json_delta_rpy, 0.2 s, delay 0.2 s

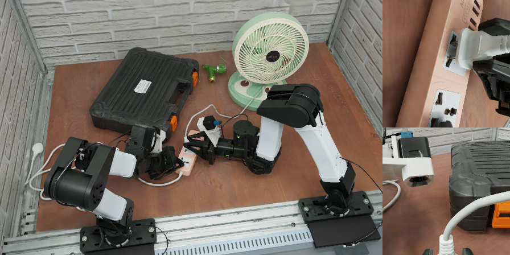R 253 78 64, 40 91 -13, 91 -41 -5, 21. L 192 114 42, 29 -71 -64, -8 -68 73, 0. Camera -449 174 993, 63 -9 -77, -14 -99 0

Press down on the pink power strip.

{"right": {"position": {"x": -0.1, "y": -0.1, "z": 2.2}, "rotation": {"roll": 0.2, "pitch": -0.6, "yaw": -0.6}, "grip": 0.00}, "left": {"rotation": {"roll": -0.1, "pitch": -0.1, "yaw": -0.1}}}
